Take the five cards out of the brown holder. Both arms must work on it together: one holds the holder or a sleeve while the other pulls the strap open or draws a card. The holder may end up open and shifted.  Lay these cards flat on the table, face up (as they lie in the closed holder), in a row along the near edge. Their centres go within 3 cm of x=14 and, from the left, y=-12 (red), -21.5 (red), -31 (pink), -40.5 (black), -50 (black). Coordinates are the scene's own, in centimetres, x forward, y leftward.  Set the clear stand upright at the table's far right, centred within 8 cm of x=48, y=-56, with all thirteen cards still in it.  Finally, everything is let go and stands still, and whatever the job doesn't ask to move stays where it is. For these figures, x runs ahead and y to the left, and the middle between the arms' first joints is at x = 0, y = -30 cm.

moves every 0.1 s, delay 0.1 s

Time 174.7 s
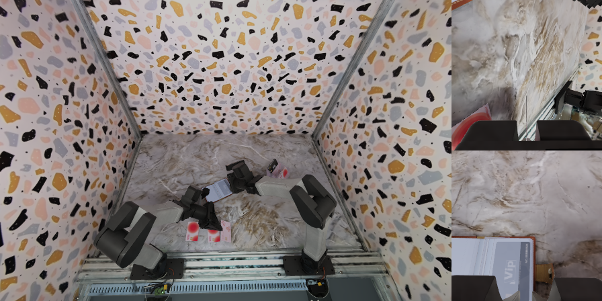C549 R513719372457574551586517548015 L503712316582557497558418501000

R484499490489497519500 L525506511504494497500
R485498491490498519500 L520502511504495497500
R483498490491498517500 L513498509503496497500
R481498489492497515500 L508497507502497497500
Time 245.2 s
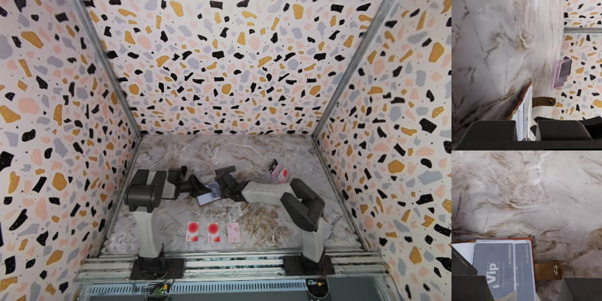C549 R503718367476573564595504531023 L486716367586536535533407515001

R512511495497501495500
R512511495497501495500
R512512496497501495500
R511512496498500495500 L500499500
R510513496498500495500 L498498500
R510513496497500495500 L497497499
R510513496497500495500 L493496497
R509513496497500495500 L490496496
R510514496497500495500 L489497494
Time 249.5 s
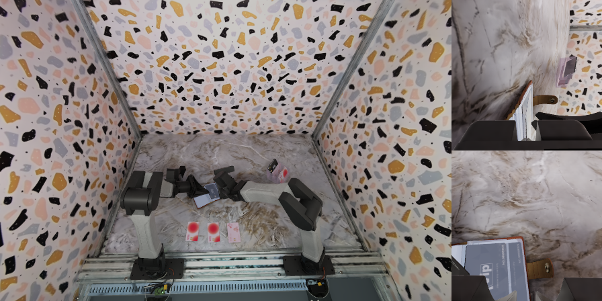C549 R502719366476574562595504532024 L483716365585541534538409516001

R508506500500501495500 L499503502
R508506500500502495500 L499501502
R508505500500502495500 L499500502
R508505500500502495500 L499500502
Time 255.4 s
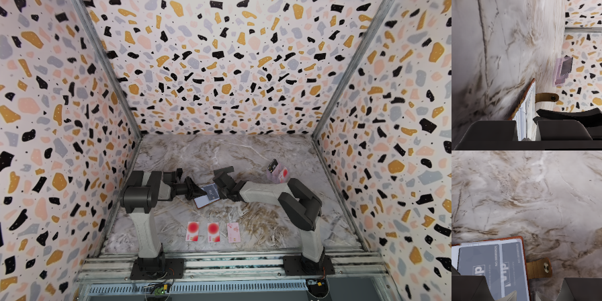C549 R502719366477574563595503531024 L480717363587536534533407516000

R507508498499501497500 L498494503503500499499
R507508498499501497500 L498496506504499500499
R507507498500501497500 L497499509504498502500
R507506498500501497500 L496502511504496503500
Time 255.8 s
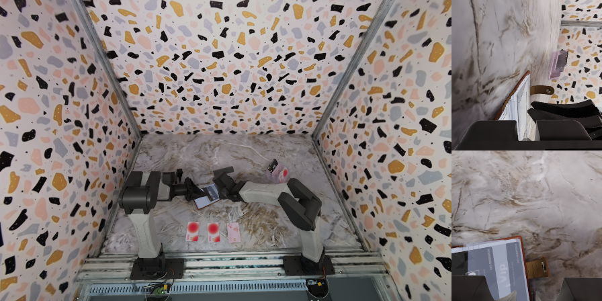C549 R502719366477574563595503532024 L481714361589533531529406516000

R507507498499501497500 L496502511504496503500
R508507498499501497500 L496502511504496503500
R507506498500501497500 L497502510504497503500
R507507498499501497500 L498502509503497503500
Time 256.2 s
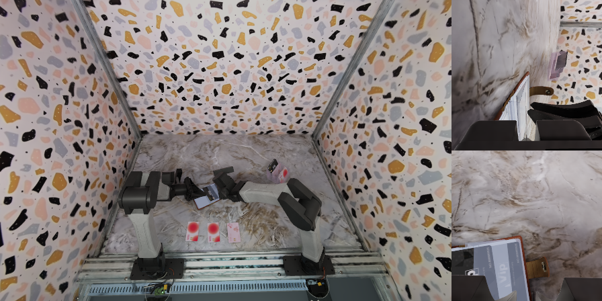C549 R502719366477574563595503532024 L480714362589533532530406515000

R507507498499501497500 L498501507502498502500
R508507499499501497500 L499501506
R507506498500501497500 L499500504
R507507498499501497500 L499500504
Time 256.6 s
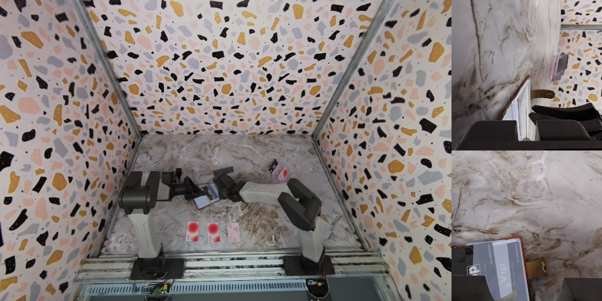C549 R502719366477574563595503532024 L480715363588534534531406514000

R507507498499501497500 L500500503
R508506498500501497500 L500500502
R507507498499501497500 L500500502
R507507498499501497500
R508506498499501497500
R507506498499501497500
R507506498499501497500
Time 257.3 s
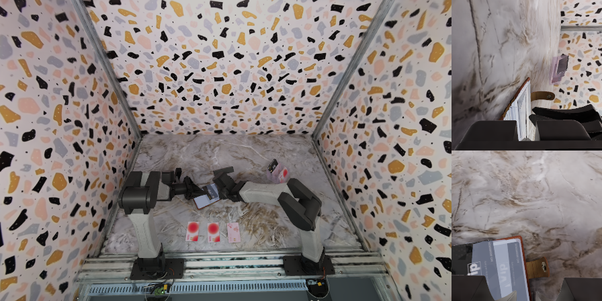C549 R502719366477574563595503532024 L480715363587534535531406513000

R507507498500501497500
R507506498500501497500
R507507498499501497500
R508507498499501497500 L500501499499497501514
R507506498499501497500 L500503499499494503513
R507507498499501497500 L499504498498491505511
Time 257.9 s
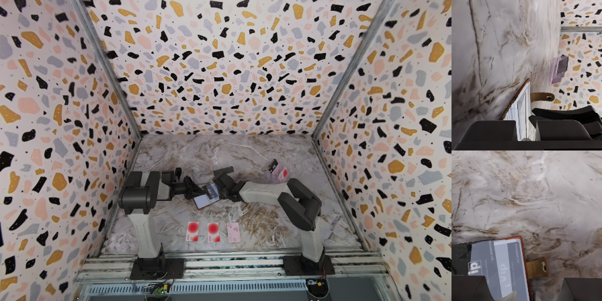C549 R502719366477574563595503532024 L480715364587534536532406513008

R507507498499501497500 L500505494496489505500
R507506498500501497500 L501505492495488505500
R507506498499501497500 L501506493495488506500
R507506498499501497500 L505506493495492504500
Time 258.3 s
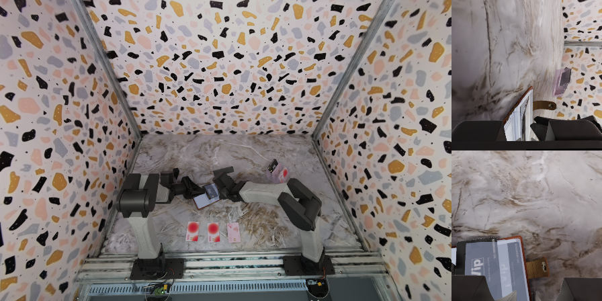C549 R502719366477574563595503532024 L478715365580539545535408518012

R508507498499501497500 L507505494496496503500
R507506498500501497500 L508505494496498501500
R507506498499501497500 L509505493496499501500
R507507498499501497500 L508505492497500500500
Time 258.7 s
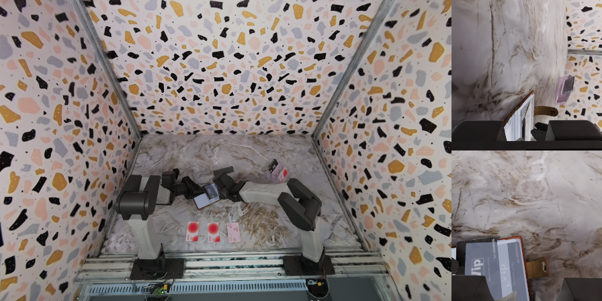C549 R502719366477574563595503532024 L480715367576542549536409522012

R508507498499501497500 L506505491
R507506498500501497500 L504504491
R507507498499501497500 L504505490
R507507498499501497500 L504505490
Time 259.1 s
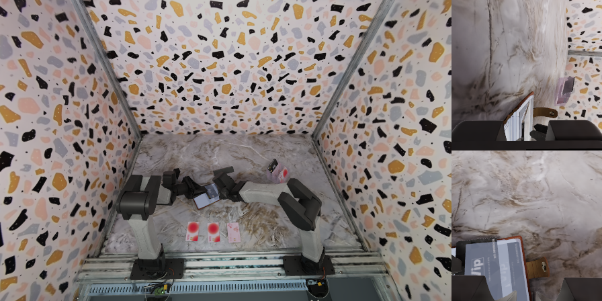C549 R502719366477574563595503532024 L480715367576542550536409522012

R507506498499501497500 L504505490
R507506498499501497500 L504505490
R507507498499501497500 L503505491
R507506498500501497500 L501503494
R507506498500501497500 L500502497
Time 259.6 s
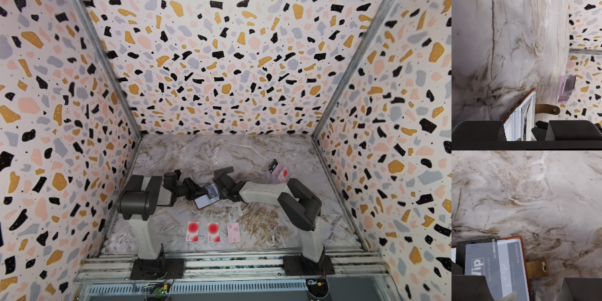C549 R502719366477574563595503532024 L481716365576543548536410523012

R507506498499501497500
R508507499499501497500
R508506498499501497500
R507507498499501497500
R507507498499501497500 L499500499500500499487
R507507498499501497500 L499499499501500498487
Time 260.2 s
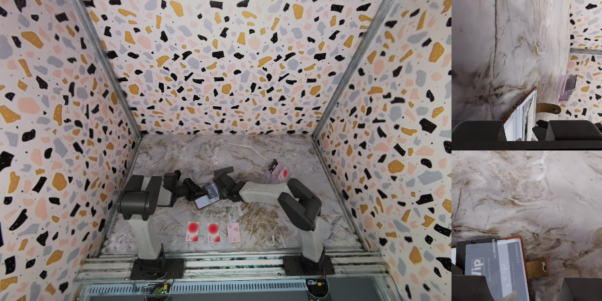C549 R502719366477574563595503532024 L481716364576543548536410523001

R507506498499501497500 L499497499503500496500
R507507497499500497500 L499496499504501494500
R507506497499500497500 L497495498503501493500
R507507498499501497500 L496494497502502493499
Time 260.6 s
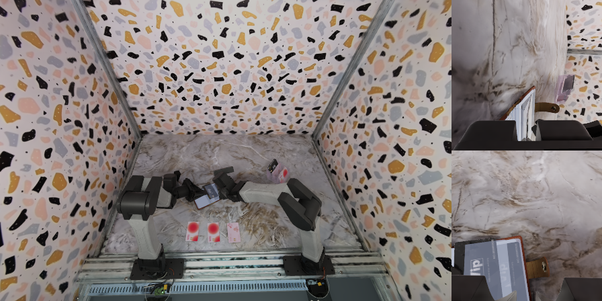C549 R502719366477574563595503531024 L481715364577540550534408520001

R507507498499501497500 L490493494501502494499
R507507497499500497500 L487492492500502496499
R507506497499500497500 L483490489499502498500
R507507497499501497500 L482488487
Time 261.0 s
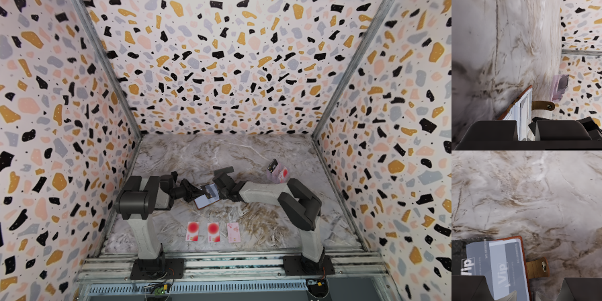C549 R502719366477574563595503531024 L478714363578537551531407520000

R507506498499501497500 L484485486497503503500
R507507498499501497500 L487485485495504506500
R507507498499501497500 L491486486492504507500
R507506498499500497500 L493487491492503508500
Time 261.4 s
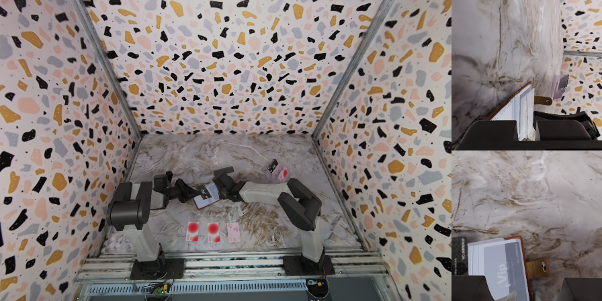C549 R502719366477574563595503531024 L473710359576542550536409522000

R507506498499501497500 L493492496494502506500
R507507497499501497500 L494498498495501505500
R507507497499500497500 L495502499496500503500
R507506498499501497500 L495500502497500503500
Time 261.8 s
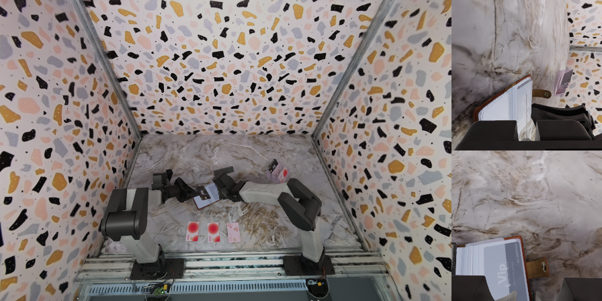C549 R502719366477574563595503531024 L473708358576546546539411525000

R507507498499501497500 L495498505
R507506498499500497500 L495497506
R507506498499500497500 L496497506
R507507497499500497500 L497498503
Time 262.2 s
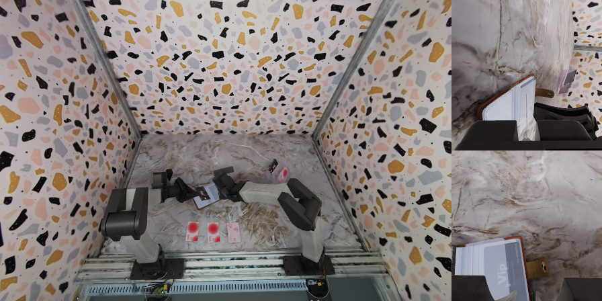C549 R502719366477574563595503531024 L472708358575549545541413526000

R507506497499500497500 L499499501
R507506498499501497500
R507506498499501497500 L500498502
R507507497499500497500 L500498502
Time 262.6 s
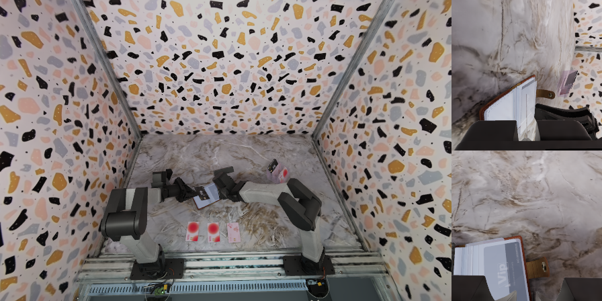C549 R502719366477574563595503531024 L472708358574549545542413527000

R507506498499500497500 L500498502
R507506498499501497500
R507507497499501497500
R507506498499501497500
R505502499499501497500 L491495495
R503498499499501497500 L483491490
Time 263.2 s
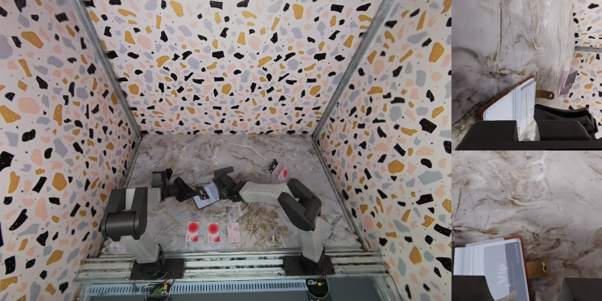C549 R502719366477574563595503531024 L471708358574549545542413527000

R501495499498500501500 L478488485
R500493500497501505500 L479488480
R497492498496501512500 L484491476499504497500
R495490497494500518500 L487493474498505496500
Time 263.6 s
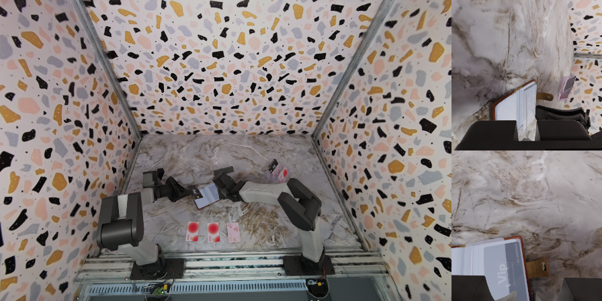C549 R502719366477575562595503531024 L463704357571550550543414526000

R494489494492500523500 L490494475498505496500
R489487493491499525500 L491493477498505496500
R485484492492499525500 L493493480499505496500
R482482490492498525500 L495493482499505496500
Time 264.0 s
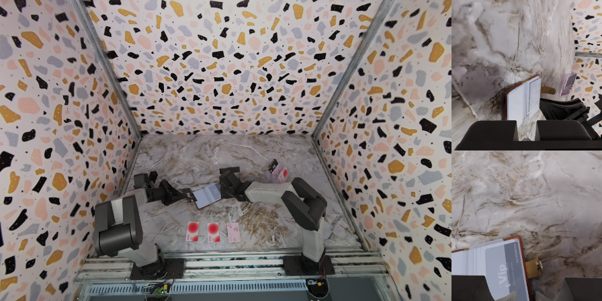C549 R502720366465573558593523528024 L456703351571551549544414527000

R479482487492498525500 L497494484500505495500
R476481486492497525500 L499494485500504495500
R474480485493496524500 L501494489500503495500
R471479484493495524500 L504495492500503496500
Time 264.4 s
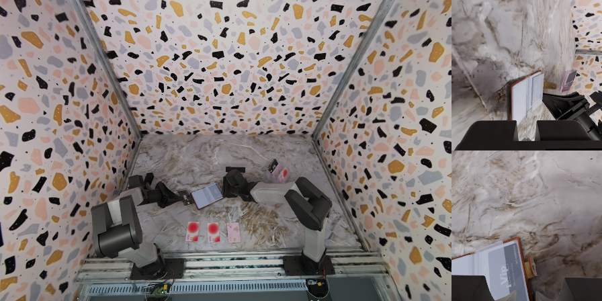C549 R503719366457570557590537523024 L453703348572551547543414527000

R467478481494493522500 L505495495500503496500
R462477479494491521500 L505494497501502496500
R457475476495489519500 L505494498501502496500
R455472476496489517500 L505495498501502496500
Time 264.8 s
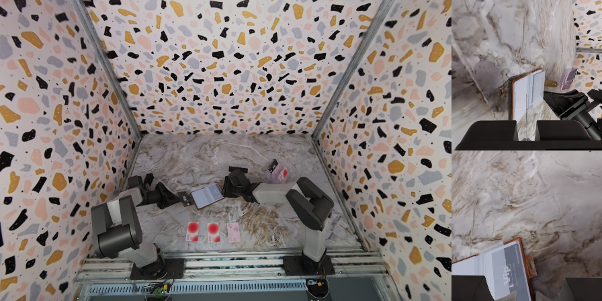C549 R502719365452569555587545520024 L454703347572551547543414527000

R452470476499488514500 L504496498501502496500
R450467478500488512500 L503497499
R448465480502488509500 L502499499
R449462483503490508500
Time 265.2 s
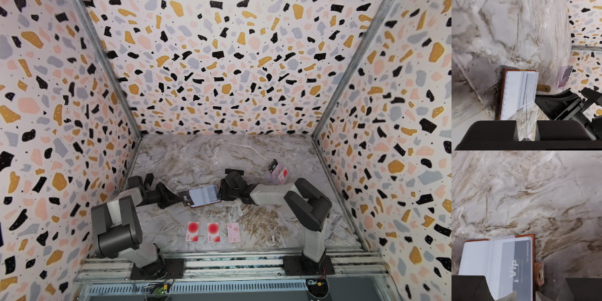C549 R496719359447570548585547524024 L455701347574548546541412525000

R452459489505491507500
R454455493506492507500
R458448499508493507500
R462441504510494508500
